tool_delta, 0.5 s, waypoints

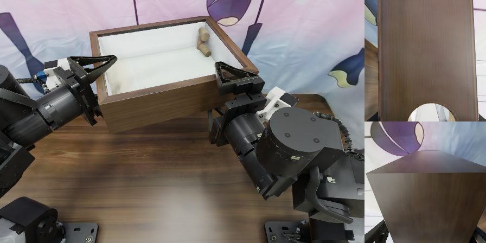R 65 280 285, -34 2 94, -3 100 -3, 93. L -127 285 322, 69 2 72, 1 -100 2, 73. Camera 559, 1 80 60, 100 -1 0

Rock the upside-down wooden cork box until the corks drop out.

R536505542499496499500 L499530497486500506458
